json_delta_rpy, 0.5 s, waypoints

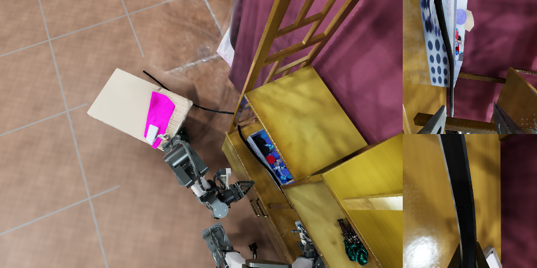R 382 -313 425, 60 29 -75, 79 -8 60, 12. L 227 -21 500, 100 2 -7, 7 11 99, 55. Camera 6 -12 1526, 13 26 -96, 90 -44 0

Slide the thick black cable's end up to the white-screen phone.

{"right": {"position": {"x": 4.1, "y": -13.3, "z": -9.0}, "rotation": {"roll": -0.7, "pitch": -0.2, "yaw": 0.6}, "grip": 0.00}, "left": {"position": {"x": -3.0, "y": 7.0, "z": 0.4}, "rotation": {"roll": 0.5, "pitch": -0.3, "yaw": 0.9}, "grip": 0.61}}
